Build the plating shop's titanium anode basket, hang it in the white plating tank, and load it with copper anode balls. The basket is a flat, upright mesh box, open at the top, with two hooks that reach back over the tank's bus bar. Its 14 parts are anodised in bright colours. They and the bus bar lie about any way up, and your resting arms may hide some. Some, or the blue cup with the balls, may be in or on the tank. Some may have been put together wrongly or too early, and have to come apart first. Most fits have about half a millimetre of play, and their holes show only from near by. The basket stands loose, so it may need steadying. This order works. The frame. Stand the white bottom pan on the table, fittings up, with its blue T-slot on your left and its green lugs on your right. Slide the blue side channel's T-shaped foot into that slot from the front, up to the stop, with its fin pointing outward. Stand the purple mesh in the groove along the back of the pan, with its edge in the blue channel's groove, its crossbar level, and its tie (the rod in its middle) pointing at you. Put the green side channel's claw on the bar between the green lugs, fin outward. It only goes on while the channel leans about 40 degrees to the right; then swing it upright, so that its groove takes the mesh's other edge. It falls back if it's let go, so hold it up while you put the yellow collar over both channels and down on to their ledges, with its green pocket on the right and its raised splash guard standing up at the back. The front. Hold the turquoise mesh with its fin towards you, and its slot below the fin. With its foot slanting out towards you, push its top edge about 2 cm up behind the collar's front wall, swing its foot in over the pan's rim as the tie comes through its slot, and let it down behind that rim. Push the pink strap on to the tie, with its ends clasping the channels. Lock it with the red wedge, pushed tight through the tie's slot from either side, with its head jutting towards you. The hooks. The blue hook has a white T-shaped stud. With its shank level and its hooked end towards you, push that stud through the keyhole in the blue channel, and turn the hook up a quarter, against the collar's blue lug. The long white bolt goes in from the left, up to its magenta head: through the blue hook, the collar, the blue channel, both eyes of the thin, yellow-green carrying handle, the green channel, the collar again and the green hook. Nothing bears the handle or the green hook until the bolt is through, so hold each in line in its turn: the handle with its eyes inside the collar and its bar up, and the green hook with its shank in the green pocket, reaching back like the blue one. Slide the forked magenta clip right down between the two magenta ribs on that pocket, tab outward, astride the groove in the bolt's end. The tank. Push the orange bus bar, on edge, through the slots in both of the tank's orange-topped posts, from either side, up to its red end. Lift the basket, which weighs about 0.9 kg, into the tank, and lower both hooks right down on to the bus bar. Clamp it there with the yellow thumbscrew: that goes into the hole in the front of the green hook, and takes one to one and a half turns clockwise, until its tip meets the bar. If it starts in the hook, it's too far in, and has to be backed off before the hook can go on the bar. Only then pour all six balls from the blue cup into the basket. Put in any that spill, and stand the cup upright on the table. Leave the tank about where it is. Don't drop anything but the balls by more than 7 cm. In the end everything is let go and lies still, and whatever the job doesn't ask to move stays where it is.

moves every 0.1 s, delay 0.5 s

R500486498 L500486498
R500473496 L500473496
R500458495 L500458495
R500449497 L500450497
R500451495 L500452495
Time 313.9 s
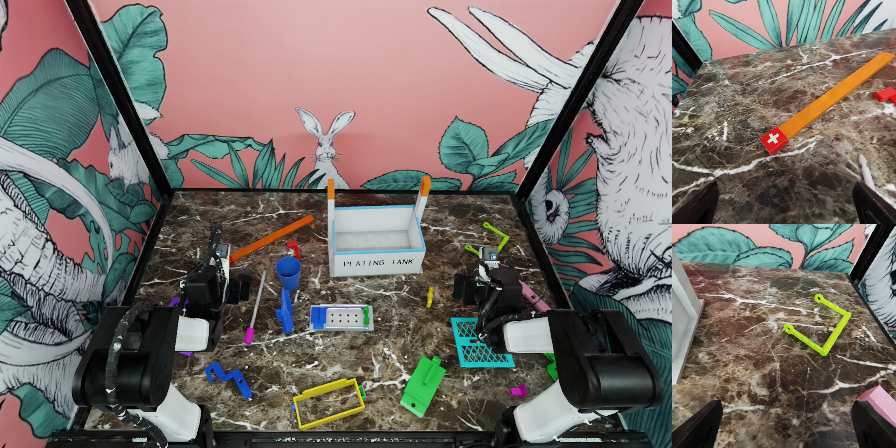C550 R593706382513544589599489491094 L433706387495544590599516497093

R500457491 L500457491
R500462489495500500500 L500461489495500499500
R500463490494500500500 L500461490494500499500
R500470495490499502500 L499470495490499497500
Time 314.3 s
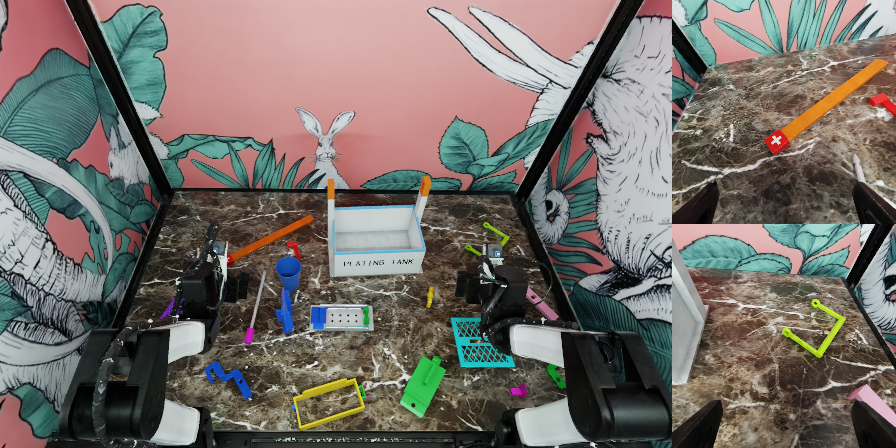C550 R592698381513543589599490491094 L433698385495543590599516497093

R499477500487498503500 L499478499486499495500
R499486504483497505500 L498488503482498493500
R498493506480497506500 L497495505480497492500
R497500506479497506500 L498501505479497491500
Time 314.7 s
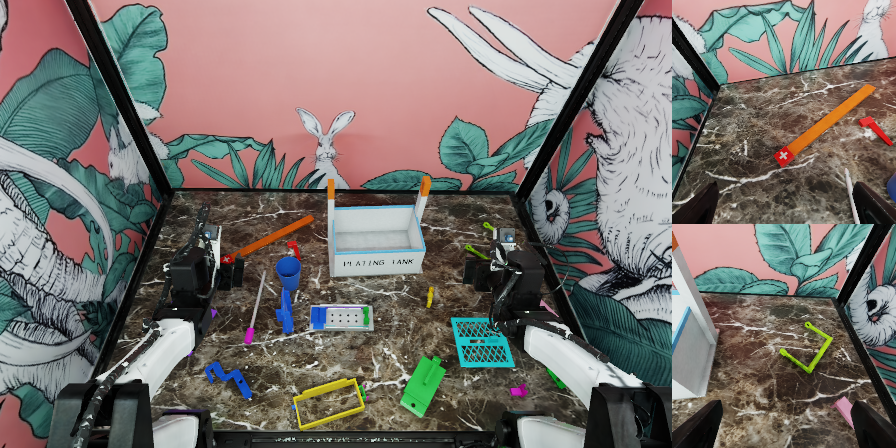C550 R592683379513542590599490491094 L433683384496541591599516497093

R496501504481497507500 L498502503481498492500
R496501501483497507500 L499501501483498493500
R497501498488498505500 L499500498489498495500
R497499499490498505500 L500499498490498495500
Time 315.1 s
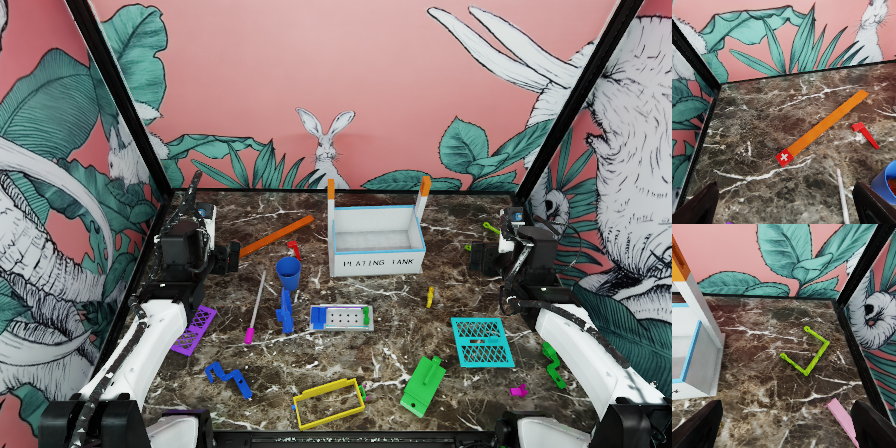C550 R593673382510550586599491493094 L433673385497551586599512497093

R497497500490499505500 L499497500490498495500
R498494504490499505500 L498493504490498494500
R498493505491499505500 L498493505491498495500
R498496501493499504500 L499496500493498496500
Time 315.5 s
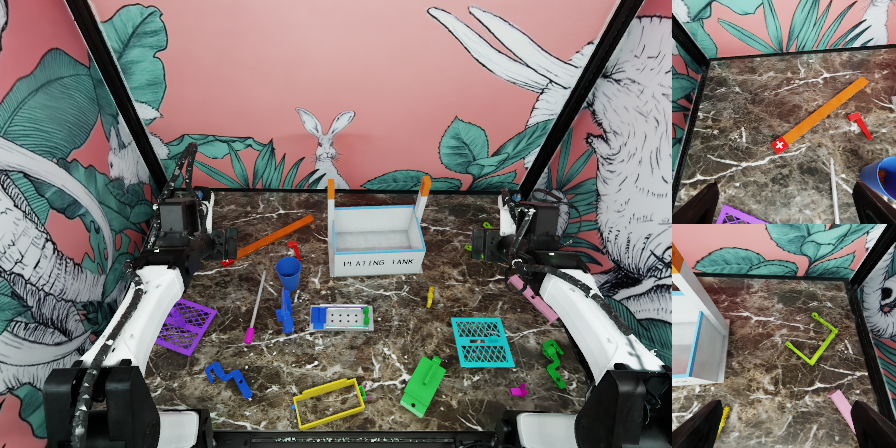C550 R592672385506565576600495497094 L432674388499565576600505497093

R498498497495500503500 L500498497495499497500
R498499496497500502500 L499499496497499498500
R499497498 L499496499
R499495500 L499494501
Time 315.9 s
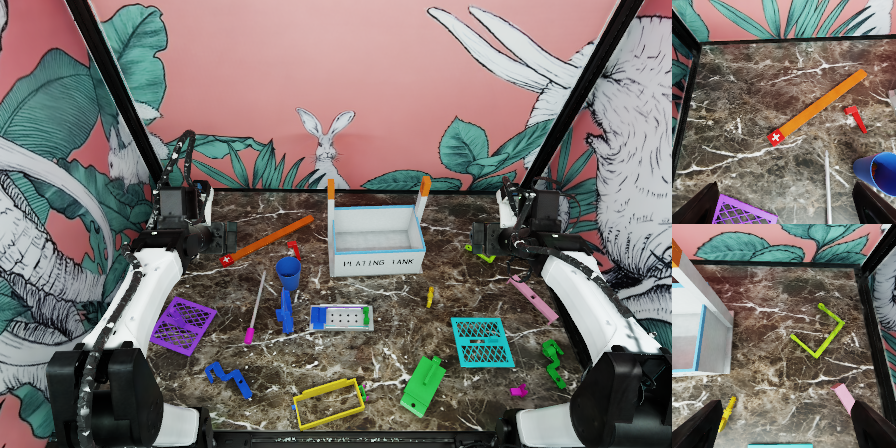C550 R592671386502572569600498499094 L432673389500572569600501498093

R499494501 L499494502
R499495501 L499494502
R500496501 L499497501
hold
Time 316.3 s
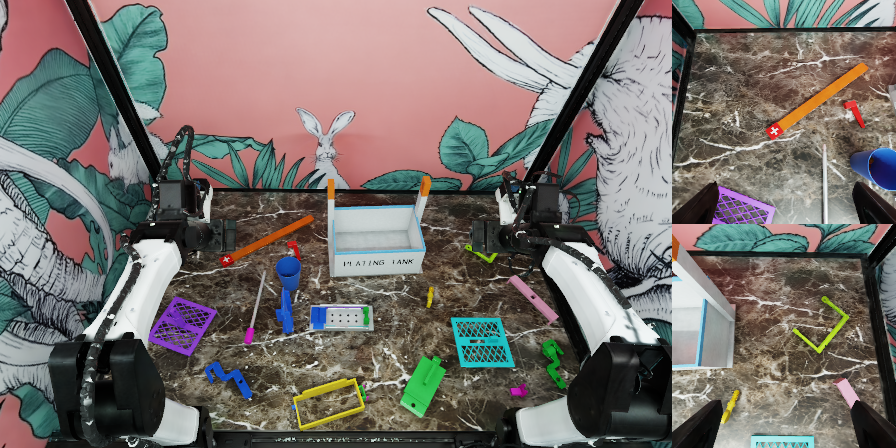C550 R592672386501576565600500499094 L432674389501576565600499499093

hold
hold
hold
hold
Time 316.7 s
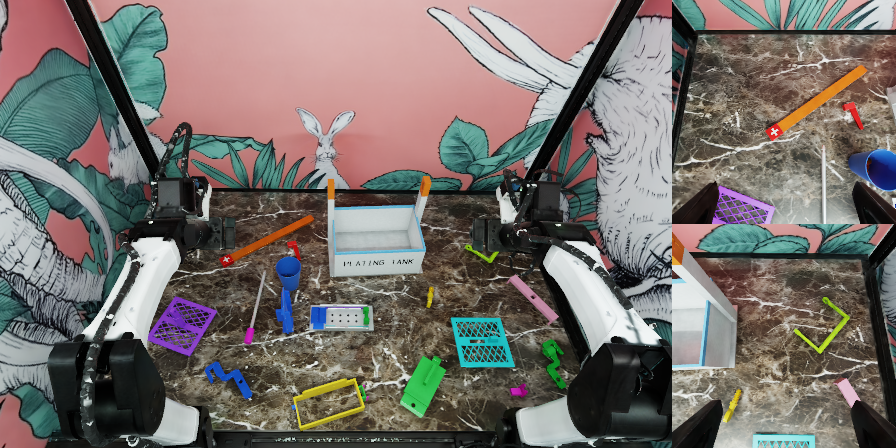C550 R591671386500575566600501500094 L431673389501575566600499499093

R486495498499500503500 L514494497499500497500
R472490495498500506500 L528489494498500494500
R467487493498500507500 L533487493498500493500
R461487490497499508500 L539487490497501492500
R462488487496500508500 L538488487496499492500
R466489487496501507500 L534488487496499492500
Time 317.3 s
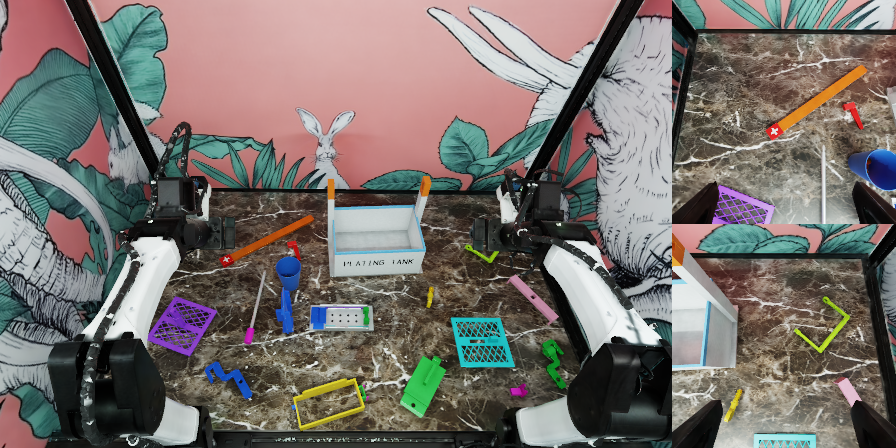C550 R591670386500576565600501499094 L431673389501576565600498500093

R464487487497501508500 L535487487497499492500
R464487487496502508500 L535487486496498492500
R467488488496502507500 L534488487496498493500
R466487488496502507500 L535487487496498493500
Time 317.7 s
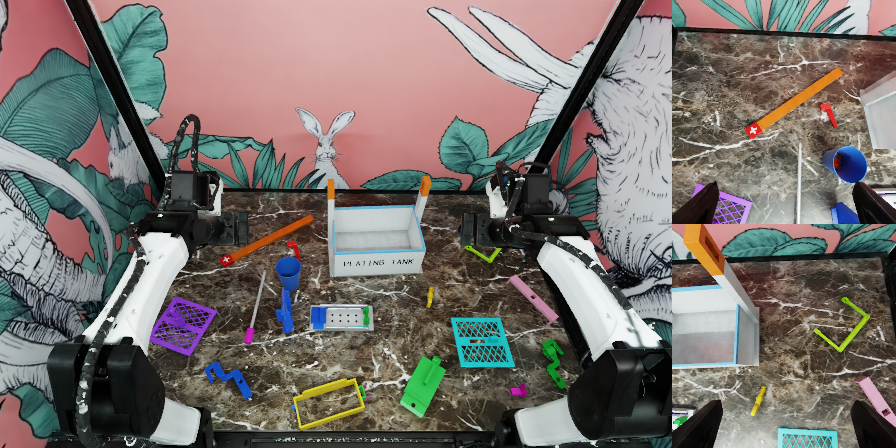C550 R581666385493576564600509501094 L442668388508576564600491498093

R468491489496503507500 L532490488496497493500
R470493489495503506500 L530493489495497494500
R480497492496503504500 L519497491496497496500
R485497494497503503500 L515498493496497497500
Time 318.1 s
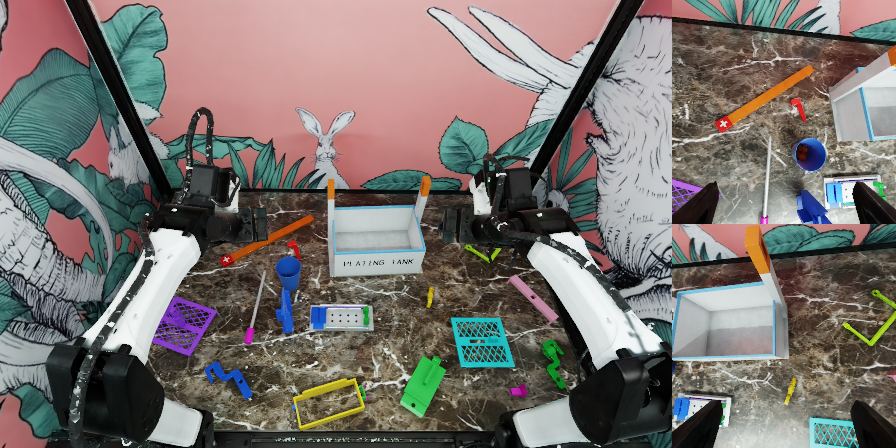C550 R569661382485577562598518502094 L454663385516577562598482497093

R487498494498502502500 L512498493497497498500
R485496494498501502500 L514497494498499499500
R486496495 L513497495498499499500
R489497496499501501500 L510498496
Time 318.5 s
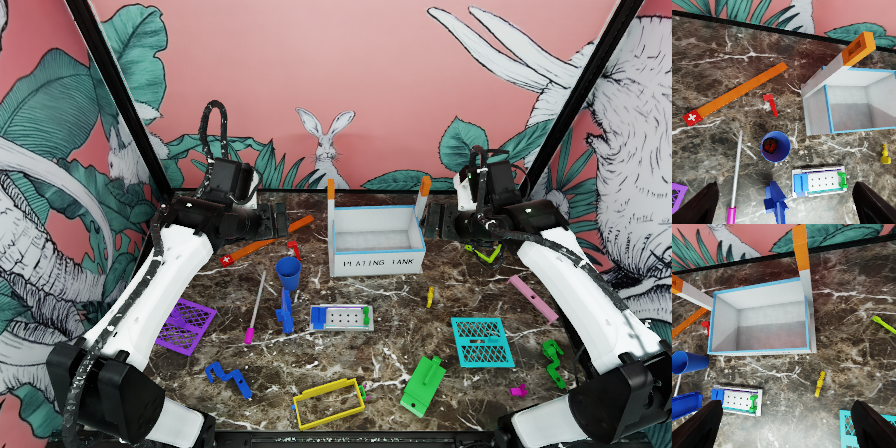C550 R558657380479577560597526501094 L466658382523577560596474497093

R491499496 L509499496498499500500
R492499497499501500500 L508500496
R492498497 L508500496499499500500
R492497498499501500500 L508500496
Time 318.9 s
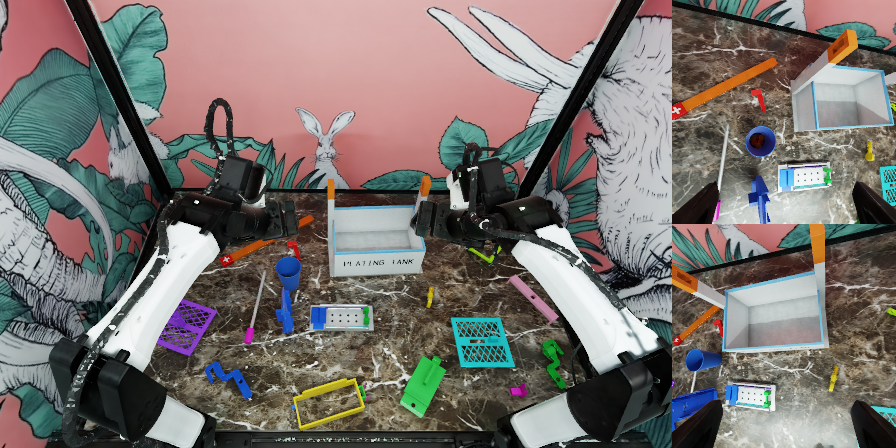C550 R553655378476577559595530500094 L470657381525577559595470499093

R494499497 L506500497
R497500498 L503500498
R499502498
R499502499 L499502499
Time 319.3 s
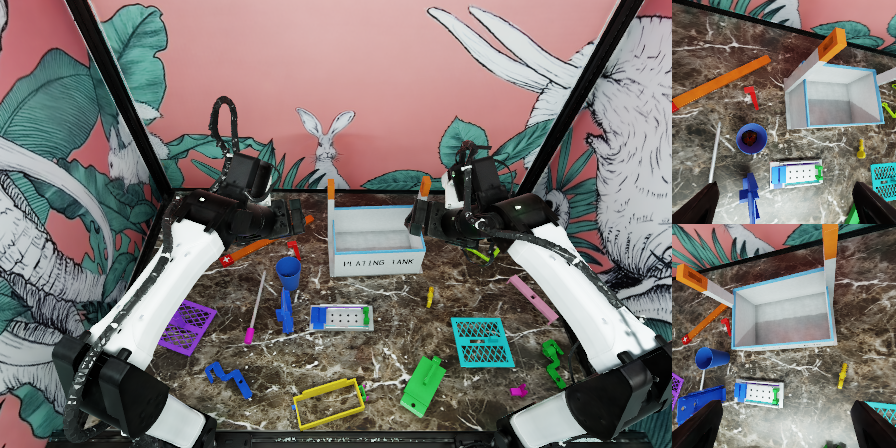C550 R550654378475577558595532499094 L474655380526577558595468500093

R499501499 L499502499
L500502499
L500502499
hold
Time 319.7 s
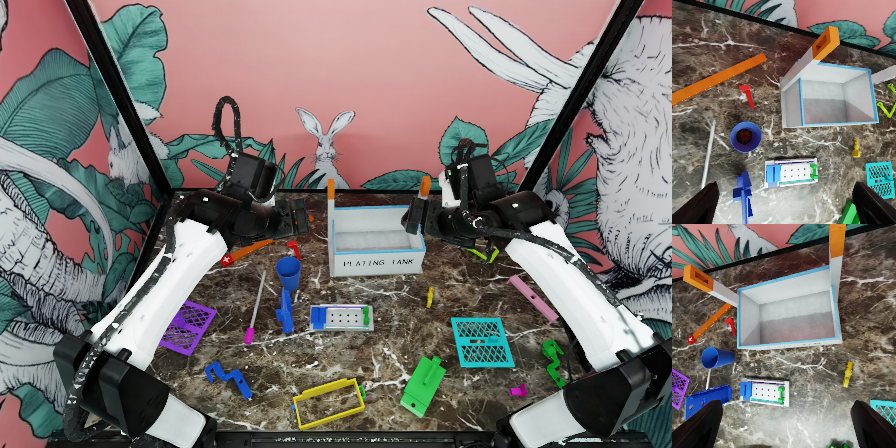C550 R548653377474577558594533498094 L476655379527577557594467500093

hold
hold
hold
hold
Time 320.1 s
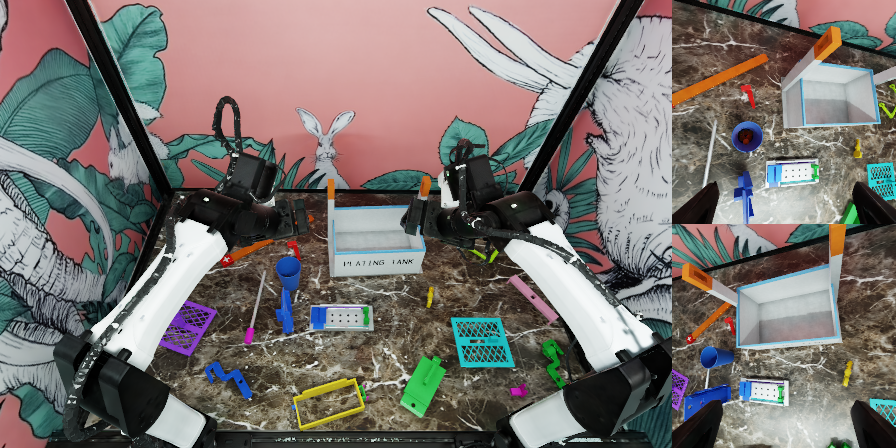C550 R548653377474578557595533498094 L475655379526577558595468501093

R509505488497498499500 L492506488496501501500
R517510477493497497500 L483511476492502502500
R525515466490496496500 L475515466489503503500
R523512468491497497500 L478512468490504503500
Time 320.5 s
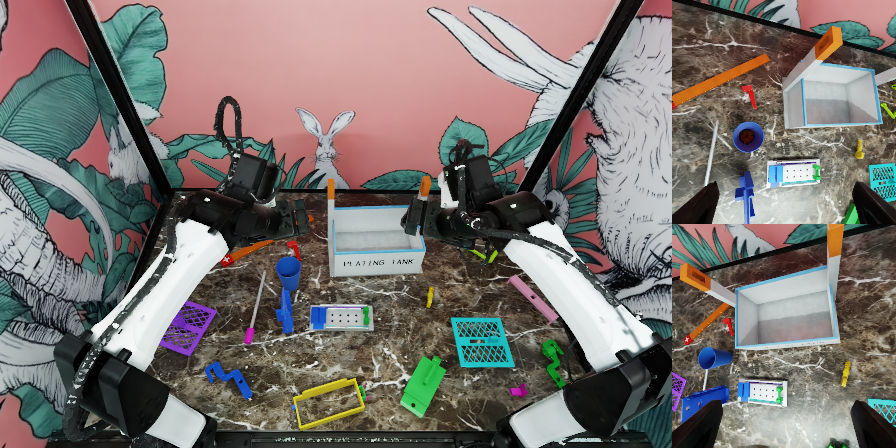C550 R548653377475578558595532498094 L475655379525578558595468501093

R523512464490496497500 L478510465490505503500
R523514462489495497500 L478513463489506503500
R526519457486495496500 L474518457487506504500
R521517463488495497500 L479514464489505503500
R521516462488495497500 L480514463489505503500
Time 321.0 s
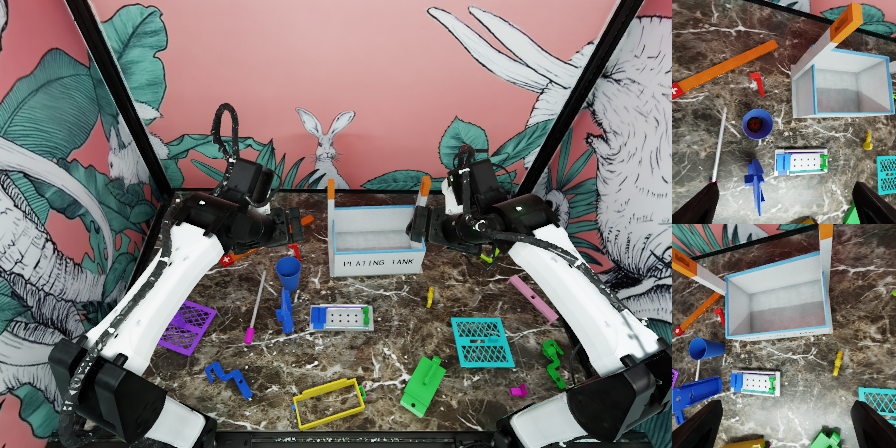C550 R552656372477582553596529497094 L471658374523582552596471503093

R522517460487494497500 L479515461488506503500
R525519457486495497500 L475518458487505503500
R520516462488495497500 L480514463489505502500
R516515464489495498500 L484512466490505502500
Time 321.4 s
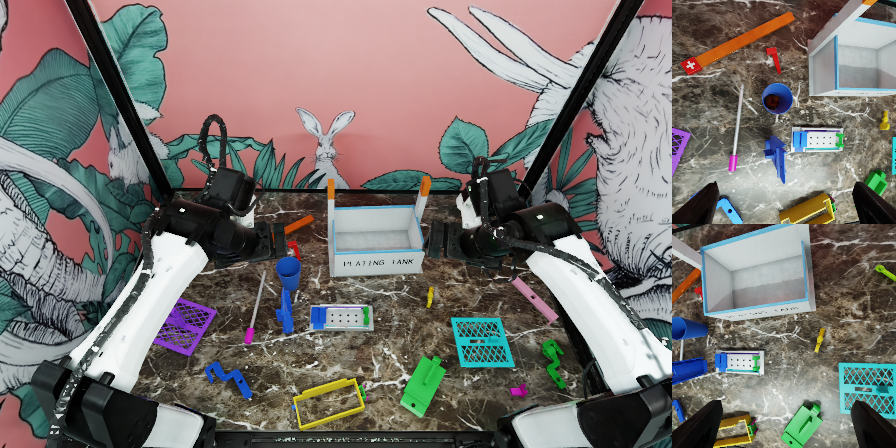C550 R559658364480587545597525496094 L464661365521587544597475503093

R513514468490495499500 L487512469490506501500
R513514470490496499500 L487512471490505501500
R511512473491496499500 L489511474491504501500
R508510476492496500500 L492509476492504501500
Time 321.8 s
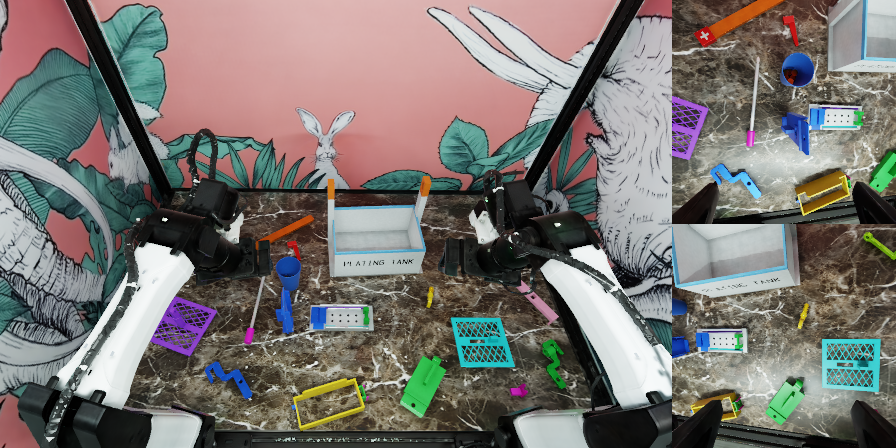C550 R567662355483592536598520496094 L456665356518592535598479504093

R507510478493497500500 L493508479493503500500
R506509479493497501500 L493508481494503500500
R505509480493497501500 L494507482494502499500
R505508481493498501500 L495507482495503499500
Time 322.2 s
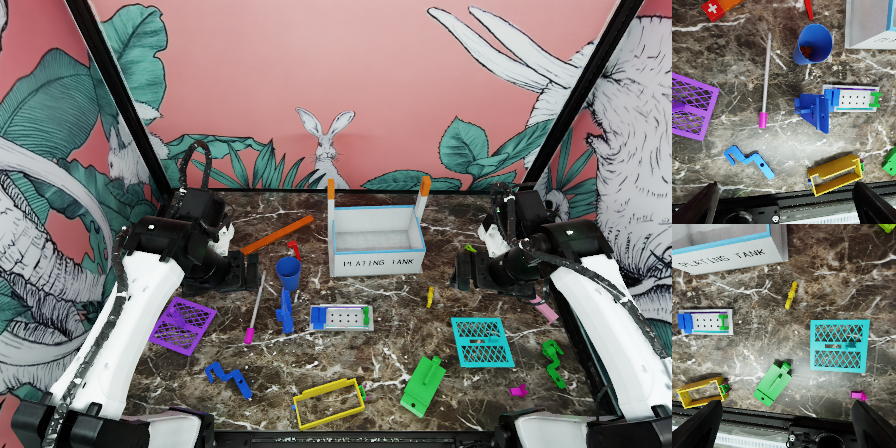C550 R571664348484594529598517497094 L452667350516595528598482503093

R504509481493498501500 L495507482495502499500
R503508482494498501500 L497506484495502499500
R502507485495498501500 L499505486496502499500
R500506487496498502500 L500504489496502499500
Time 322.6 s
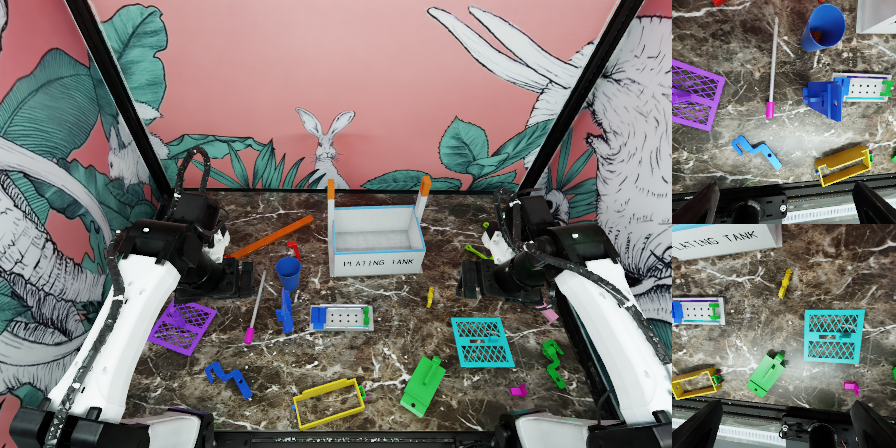C550 R574665345485596525599516498094 L449668346515596524599484502093

R500506488496499502500 L500504490496501498500
R500506488496499502500 L500504490496501498500
R500505489496499502500 L500504490497501498500
R499504491497499502500 L501503492497501499500
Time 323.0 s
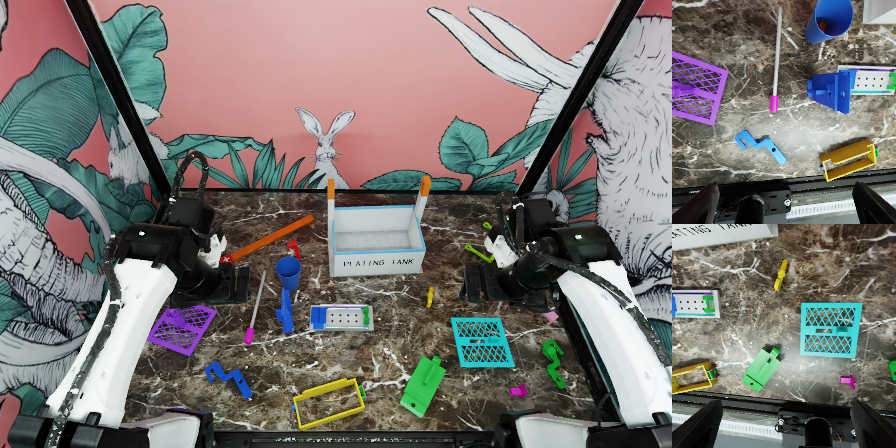C550 R575666343486596523599515498094 L448669344514596522599485501093

R499502494 L501502494
R499502496 L501500497
hold
hold
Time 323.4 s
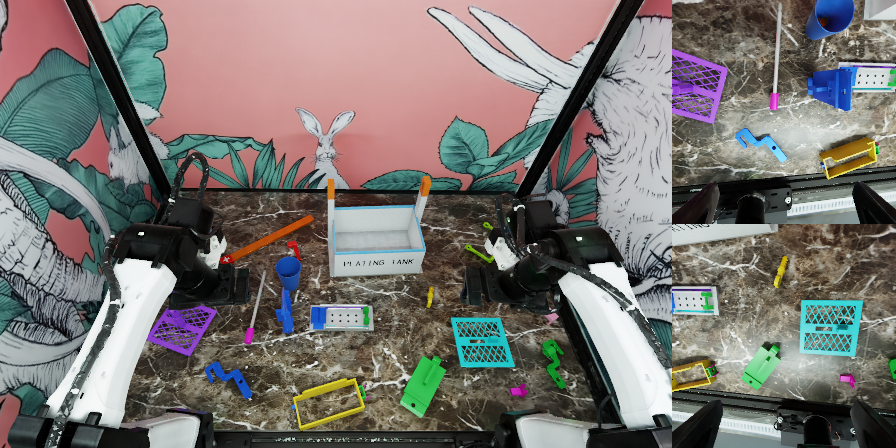C550 R575667342486597521599515499094 L447670343515597521599485501093

hold
hold
L495508512503505500491
L489516524505510500491
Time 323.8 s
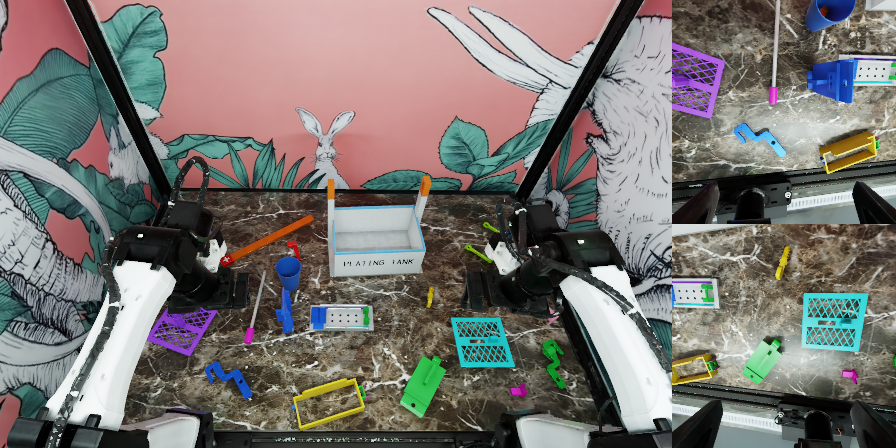C550 R575667340484597519599516500094 L448670341516597518599484500093

L487520531506512500495
L487521538508515501492
L489522542510518501492
L489519539510518500500
L488520541511518500491
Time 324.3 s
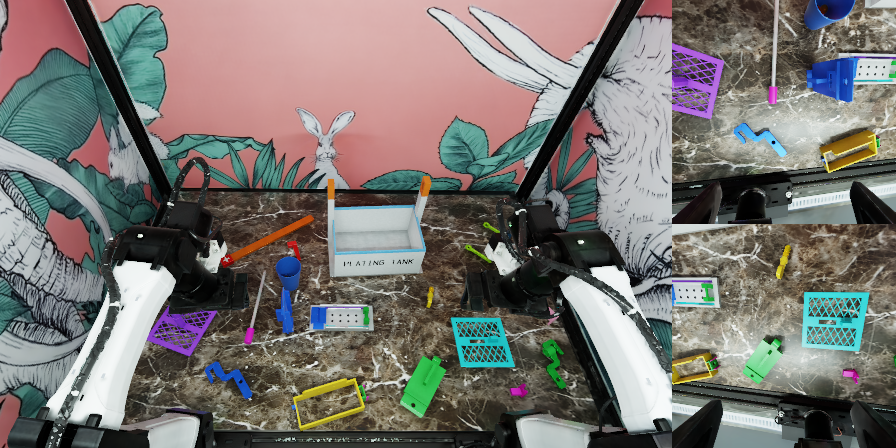C550 R575668340484597519599517500094 L447671342516597518599484499087

L487521543511519500491
L489520540511518500495
L488521541511518500492
L488521541511519500492
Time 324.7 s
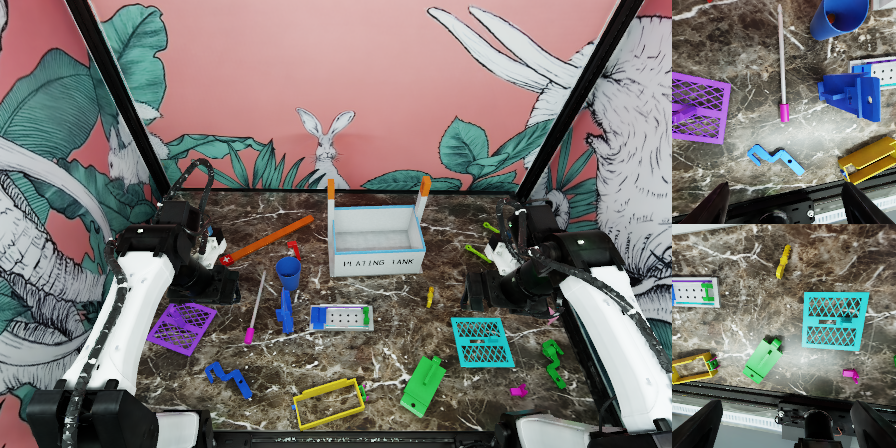C550 R575668340484597519599517500094 L442678350518596519598484487077

L488520539511517500500
L488521540511518500500
L487519542512519500500
L488517540512517500500
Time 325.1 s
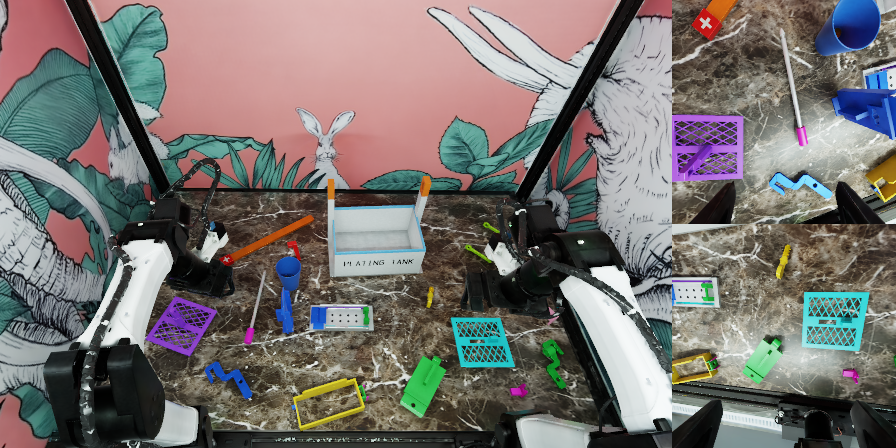C550 R575668340484597519599517500094 L438685360522595522594485471067

L487515544513517501500
L486513546514518501500
L487511545513517500500
L486514544513517500500
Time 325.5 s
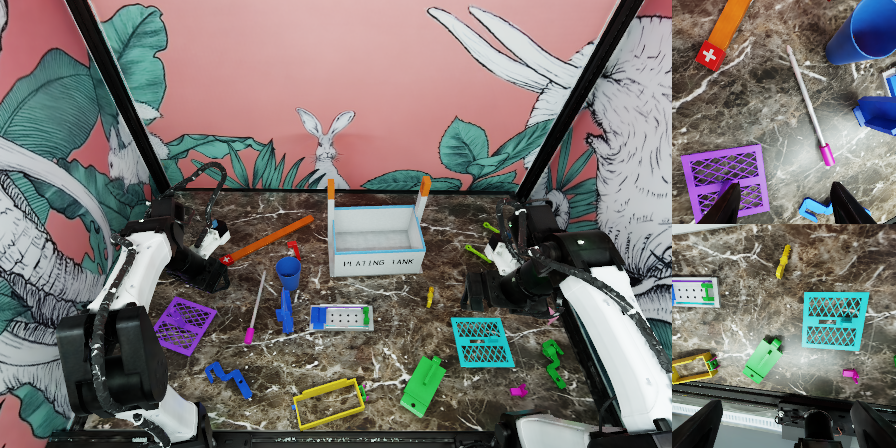C550 R575668340484597519599517500094 L433694369526594524589487455062

L487515542512517500500
L488514540512516500500
L492508531510512499500
L494506526509511499500
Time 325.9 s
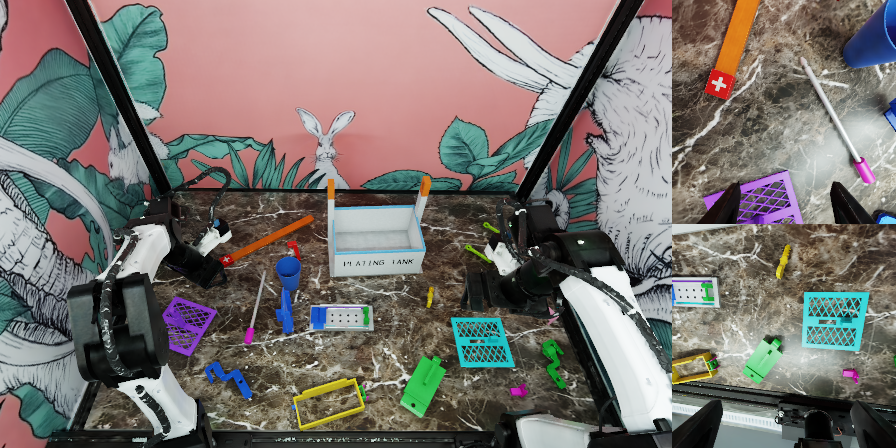C550 R575668340484597519599517500094 L429701379530592525580490441062

L495504524508510499500
L494505524508509499500
L495506521506507499500
L496505518505506499500
